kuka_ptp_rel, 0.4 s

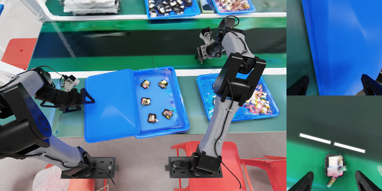R joints -15 140 120 -50 -11 -28, 545 -329 23, 37 11 -92, 25 -97 -1, 73. L joints 28 100 61 -63 33 24, 255 252 50, 7 -57 -82, 12 -81 57, 91. Camera -5 1 704, 42 -1 -91, -1 -100 1

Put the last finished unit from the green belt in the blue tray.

R: PTP_REL {A1 0.33, A2 2.40, A3 -1.40, A4 3.90, A5 0.56, A6 1.72}
R: GRIP(74.3)
L: GRIP(91.9)
